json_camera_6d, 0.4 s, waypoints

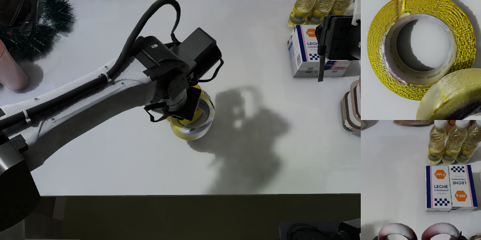R 282 -160 538, 2 -42 91, 100 -1 -3, 60. L -13 -30 666, 5 16 99, 95 31 -10, 18. Camera 699, -2 -41 -91
{"right": {"position": [0.282, -0.160, 0.538], "rotation": [-0.018, -0.907, -0.421, 1.000, -0.006, -0.030], "gripper": 0.060}, "left": {"position": [-0.013, -0.030, 0.666], "rotation": [0.317, -0.938, 0.137, 0.947, 0.305, -0.101], "gripper": 0.018}}

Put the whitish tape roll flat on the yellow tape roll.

{"right": {"position": [0.283, -0.159, 0.538], "rotation": [-0.012, -0.906, -0.422, 1.000, -0.002, -0.024], "gripper": 0.019}, "left": {"position": [-0.031, -0.067, 0.662], "rotation": [0.336, -0.937, 0.095, 0.935, 0.320, -0.149], "gripper": 0.000}}
